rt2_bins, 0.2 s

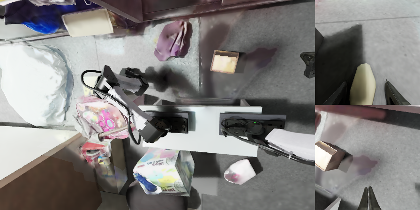R 255 -344 222, 37 33 -87, 30 -93 -23, 0. L 197 508 14, 11 81 -57, 99 -13 1, 57. Camera 280 -3 958, -27 29 -92, -7 -96 -28

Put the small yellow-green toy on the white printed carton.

0 128 128 128 128 128 128 254 129 128 128 127 129 126 95
